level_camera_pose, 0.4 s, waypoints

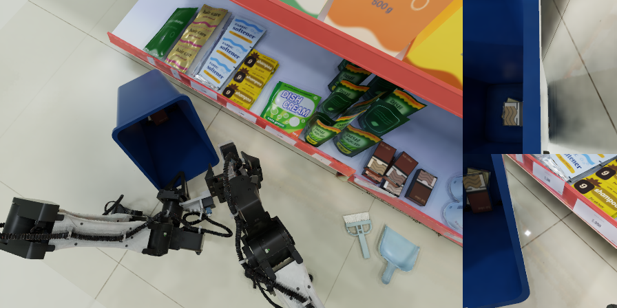R -10 623 126, -30 56 77, 94 2 35, 81. L -145 747 109, 14 28 95, 16 94 -30, 6. Camera 861, 0 97 23, 100 0 0
R498656282470556577594502535081 L464687277514528595516594470006

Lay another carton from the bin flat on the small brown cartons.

R470656283458547578588499548082 L464687277514528595516594470000
